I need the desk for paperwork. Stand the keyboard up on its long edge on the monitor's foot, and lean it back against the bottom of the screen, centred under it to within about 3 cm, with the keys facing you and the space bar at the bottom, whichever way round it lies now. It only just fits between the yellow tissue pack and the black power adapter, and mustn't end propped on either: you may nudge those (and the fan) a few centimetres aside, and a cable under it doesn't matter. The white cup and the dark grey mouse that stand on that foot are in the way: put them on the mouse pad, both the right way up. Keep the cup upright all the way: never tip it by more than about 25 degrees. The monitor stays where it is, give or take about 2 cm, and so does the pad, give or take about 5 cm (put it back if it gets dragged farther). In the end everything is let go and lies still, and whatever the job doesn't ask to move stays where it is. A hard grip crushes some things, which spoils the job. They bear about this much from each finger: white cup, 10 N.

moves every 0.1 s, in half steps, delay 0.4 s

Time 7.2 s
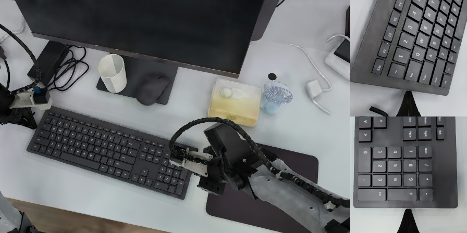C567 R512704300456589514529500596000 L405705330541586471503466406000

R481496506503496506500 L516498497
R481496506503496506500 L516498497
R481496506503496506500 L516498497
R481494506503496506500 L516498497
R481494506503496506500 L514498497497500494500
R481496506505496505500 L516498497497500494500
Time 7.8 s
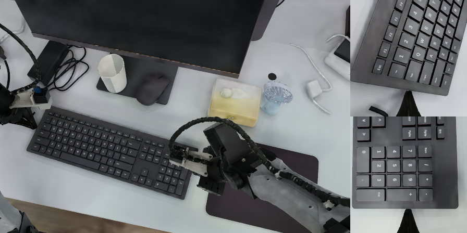C567 R512705300456589513529500596000 L405705330541586471504466406000

R481494506505496507500 L516498497497500494500
R481494506505496507500 L514498497497500494500
R476486513506496509500 L519494492497500492500
R471476518508494513500 L524490487494500489500
R465468521511494516500 L528488485494500489500
R460460524513494518500 L532488484492500487500
R456454526516492519500 L532486484492500487500
R454448529516492521500 L532486484492500487500
R456444528516492521500 L532486484492500487500
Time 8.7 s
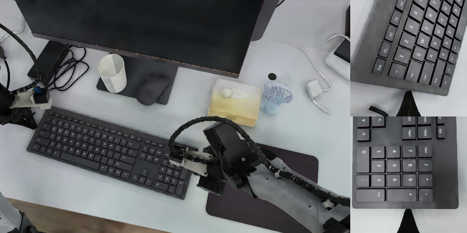C567 R512705300457589513529500596000 L405705330541586471505466406000

R456438528516492521500 L532486484492500487500
R456430528516492521500 L531486482492500487500
R458422528516492521500 L531486482491500485500
R460420528518492521500 L535484481491498485500
R464420527518492523500 L537484481491498485500
R480422526520492523500 L553486476492498487500
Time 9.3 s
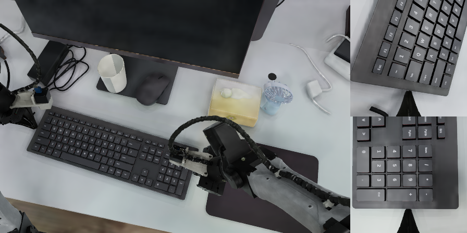C567 R513705300457590512530501596000 L406705330540587471504466406000

R494422525521492525500 L564486474492498487500
R512424522523492524500 L582486469491496485500
R525430514523490524500 L592486469491496485500
R537438501521486525500 L604488467491494483500
R544444496518484523500 L612490469493494483500
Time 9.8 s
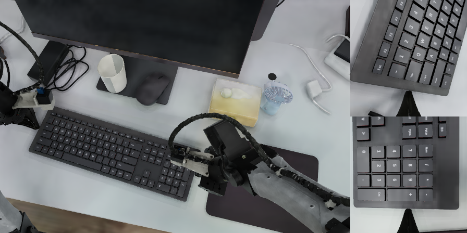C567 R515704299459591510530503595000 L408705330540587471504467406000

R551448491517482525500 L619490472495492483500
R554450484515480526500 L622488478497490484500
R559452477511480526500 L625488481499488484500
R560456471509478525500 L628490487501486486500
R584476456503482514500 L619494495506486489500
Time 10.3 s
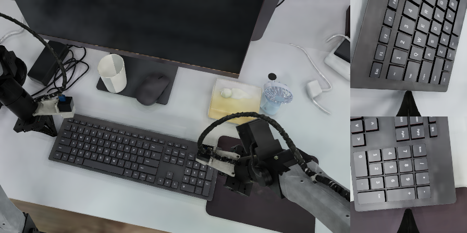C567 R530702300461591515534499594000 L422705324538587468502464407000

R606502436493488505500 L609498507511486492500
R608510425486488503500 L604502514513486494500
R500500500500500500500 L500500500500500500500
R500500500 L500500500500500500500
R486498501 L467508508
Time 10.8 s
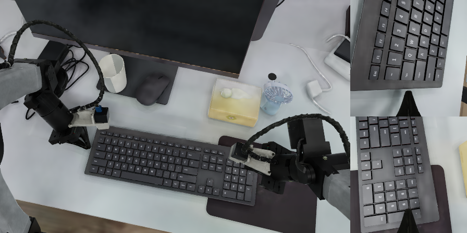C567 R545695301451584522530493595000 L445702315541583463499459409000

R521504490494506499500 L469514518503498506500
R520506486492506499500 L475518521505502505500
R509506482492502499500 L478520522507502507500
R509506480492502499500 L478520522507504507500
R509506480490502500500 L476520525509504506500
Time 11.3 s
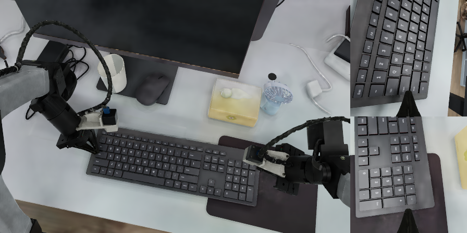C567 R551695302450584524529490595000 L451698311545580460500455411000

R506506479490500500500 L478520524509504506500
R505504481492500499500 L480516522509502506500
R503504485494500499500 L485512517507502507500
R502502491 L492508512505502503500
R501500496 L495504507
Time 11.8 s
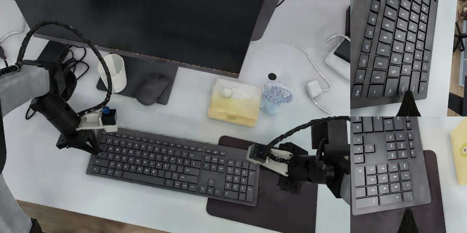C567 R552695302451584524531490595000 L450699311545579459500454411000

hold
hold
hold
hold
R515510491493494497500 L486496503514504497500
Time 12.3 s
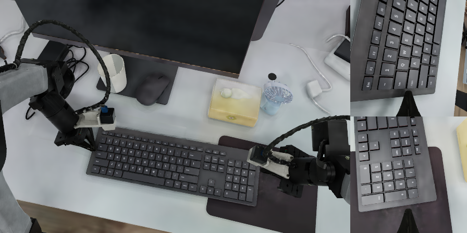C567 R553696300451585521531494595000 L448701314543582461499457410000

R529520480485486495500 L472490505528508495500
R531534478479482494500 L461496511546514494500
R523542480476480492500 L460502515558518494500
R509542480480480493500 L471510520561522491500
R503538485485484495500 L480520522563524490500
R500524490491490496500 L493524520555522492500
R499514496495494497500 L504524520548518493500
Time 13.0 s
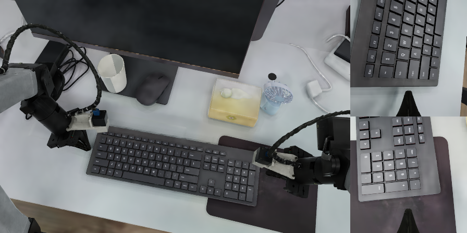C567 R557699299452587514526499596000 L443701314544585470497468405000

R500506498 L510510523535512494500
R502504498 L510500521523508494500
R502504498 L509498517517504495500
R500504498 L508498511511502496500
R500504498 L509498506509500496500
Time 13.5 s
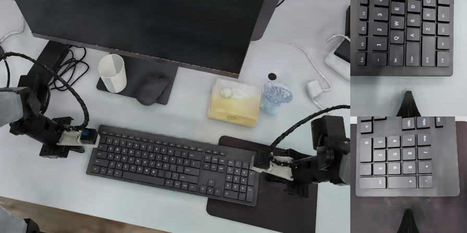C567 R558704297453588505520505598000 L439705314545589490485496401000

L509498504508500497500
L507498503506500497500
L507498503
L506498501
L504498497
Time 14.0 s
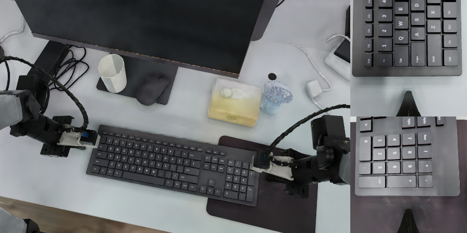C567 R558704297453588504519506598000 L440706316546589495483503402000

L501498496
L501498496
L501498496
L501498496
L501498496
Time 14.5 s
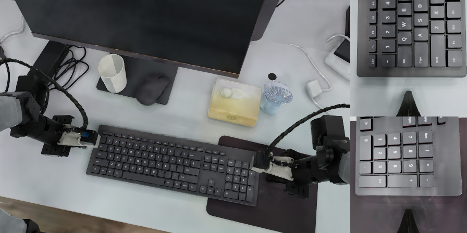C567 R558704296454589503519506598000 L440706317546589497483506402000

L501498496
L501498496
L501498496
R492500503 L509498496
R485500505 L518500497
R479500506 L526500495
R477500506 L528500497
R479498510502504502500 L522498500502496498500
R484496513503504504500 L519496505501496496500
R488496514503504506500 L514496508503496495500
R488494514505504505500 L516494507503498493500
R488494514505504505500 L516496507503500493500
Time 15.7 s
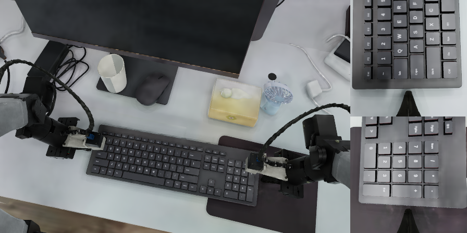C567 R554704296454589501516507598000 L444705315547588495482504402000

R488494514505504505500 L516494507503500493500
R488494514505502505500 L516494507503500493500
R488494514505502505500 L516494507503500493500
R488494514505502505500 L516496507505502493500
R488494514505502505500 L516494507505502493500
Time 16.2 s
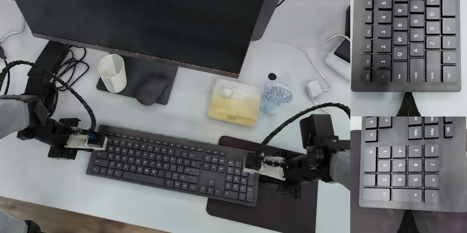C567 R553704296454589501517508598000 L444705315546588495484503401000

R490494514505502505500 L516496507505502493500
R490494512505500505500 L516496507503502493500
R490496510505500505500 L514496508503502493500
R490496510505500505500 L514496508503502493500
R492496510505500505500 L514496508503502495500
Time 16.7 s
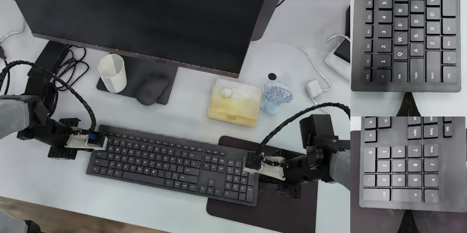C567 R553704296454589501518508598000 L444705315546588495484503401000

R492496510505498505500 L514496508503502493500
R492496510505498505500 L514496508503502493500
R492496510505498505500 L514496508503502493500
R492496510505498505500 L514496508503502493500
R492496510505498505500 L516496507503502493500
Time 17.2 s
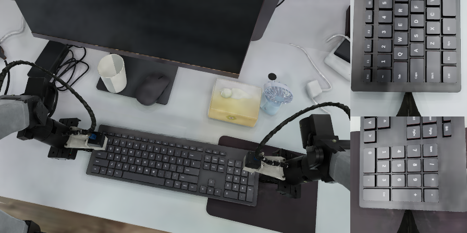C567 R553704296454589501519509598000 L444705315546588495484503401000

R492496510505498505500 L514494508505502493500
R492496510505498505500 L514496508503502493500
R485492509503498508500 L516494499499502492500
R481488508502498510500 L519492492492502491500
R477484510503498514500 L521492492492502491500
R474480511505496515500 L523490490492502489500
R474474513505496515500 L523490492492502489500
R472470513507496517500 L523490492492502489500
R472466513507496517500 L523490492492502489500
R472464505505496517500 L525490489492502487500
R473462499503496516500 L526490489492504487500
R473458497501496516500 L526490489492504487500
R479458494501498516500 L530490488492504487500
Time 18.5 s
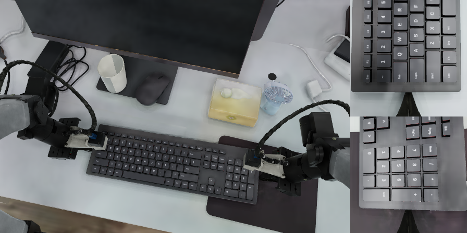C567 R554704297454589502519508598000 L444705315546589495484503401000

R482458489501498516500 L536490487492504487500
R495462483503498516500 L548490487487504486500
R508462478505500515500 L563490487487506486500
R525464469507500515500 L580490483485508484500
R531470458507498515500 L586490482481506485500
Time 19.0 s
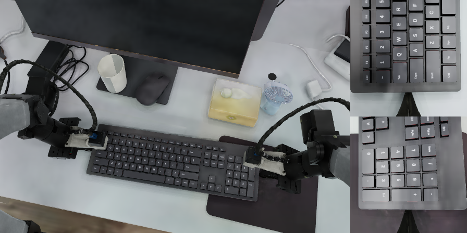C567 R554703299454589503519507598000 L444705315545589495484502401000

R535476449507498515500 L592490483479504486500
R537478446508498513500 L597488484479504486500
R539478444508496513500 L599488484481504485500
R539478444510496512500 L599490484481504485500
R534482443510496512500 L596488489483502485500
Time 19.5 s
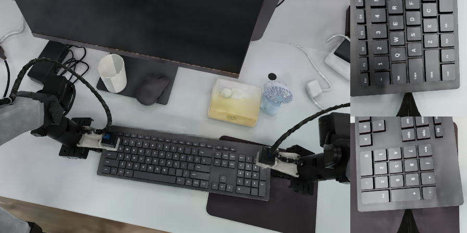C567 R562701298455589509523502597000 L452705315543590490481499402000

R530484440508496513500 L594488493485502484500
R520486441506494513500 L586488494487502484500
R514486445504494513500 L581488497489502484500
R508496446500494510500 L564490503491500485500
R517512440492500501500 L543494511494498491500
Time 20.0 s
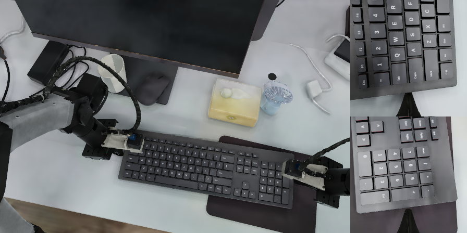C567 R575700294457588519527492596000 L466705312541590482477491403000

R514524441486500499500 L523496516497496492500
R510530443483500495500 L515496518499496494500
R511532449483500495500 L511498516
R513536447480502493500 L511498516
R519536448478504490500 L503502518502498498500
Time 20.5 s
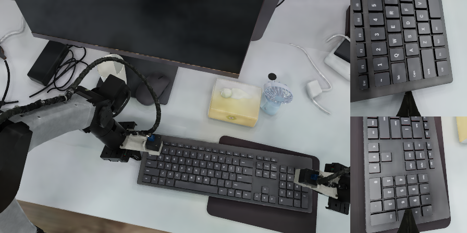C567 R577698292450582527525484595000 L477704309544586475474486404000

R527534448477504486500 L497506519502498502500
R543528445477506484500 L479502520503498506500
R556526441476506482500 L462498523503498508500
R560514440477504484500 L454490525503498508500
R558506439475502486500 L445482522503498508500
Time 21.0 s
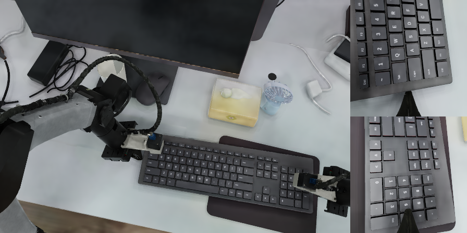C567 R577700292450582527524483596000 L477704309544586475475485404000

R542506440475500488500 L452488513502500510500
R523512439474500493500 L461492507502502512500
R511518437473500495500 L470494505504502511500
R509518439473500495500 L473496507504502511500
R510518441473502495500 L473498507506500511500
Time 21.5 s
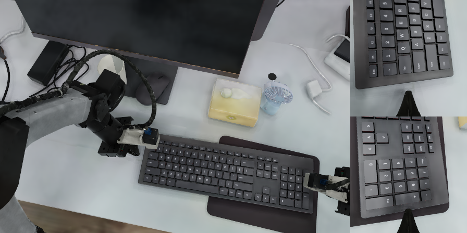C567 R585699292455584530526480594000 L475703312546585475477485404000

R510518441473502495500 L473498509506500511500
R509516448475502494500 L473500509506500509500
R502512455479500496500 L477504508504500509500
R498508466486500499500 L483506505501500508500
R496506476490500500500 L492504503
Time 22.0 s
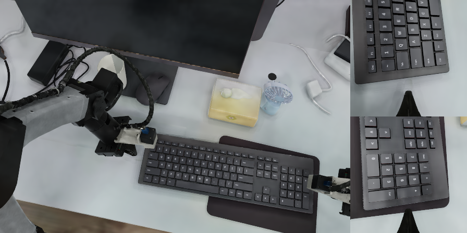C567 R587699290455585528525481595000 L474702312546585475476484404000

R496502487 L496504501
R497500496
hold
hold
R498498502
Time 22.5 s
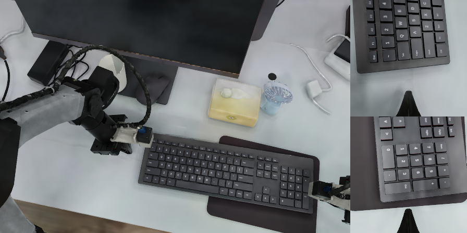C567 R588701284457588520525490596000 L471702313542588476476485404000

R499498504
R499498504
R501496506
R501496504
R501496504
R501498504
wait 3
R509500525498498502500 L510500523511510496540
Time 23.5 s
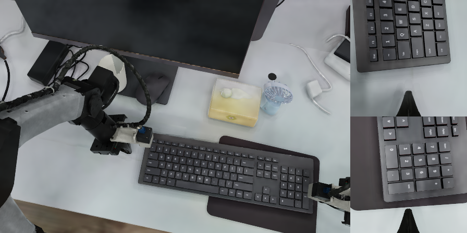C567 R587701283457588519525491596000 L471702313542588476476485404000

R515500548496496503500 L519498547523518494540
R526498577492494503500 L530498576539530489535
R528500588489490504500 L540498596550538487511
R524504585485490505500 L536512577545534490506
R520508576481490506500 L530526551537528493500
R506522544481492506500 L518524529524518498500
R493534516481494506500 L513518516516514499500
